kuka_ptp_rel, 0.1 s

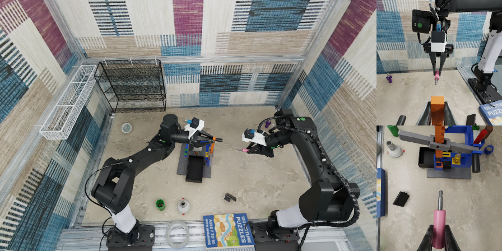R joints -4 85 83 -80 -39 -82, 280 -217 227, 12 61 -78, 98 -17 1, 13. L joints -30 99 66 29 69 5, 301 -49 288, -15 -99 -3, -99 15 1, 14. Camera -112 48 915, 62 0 -79, -3 -100 -2

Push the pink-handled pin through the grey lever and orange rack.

R: GRIP(0.0)
L: PTP_REL {A1 -0.06, A2 0.17, A3 -0.50, A4 0.62, A5 -0.03, A6 -0.03}
L: GRIP(0.0)
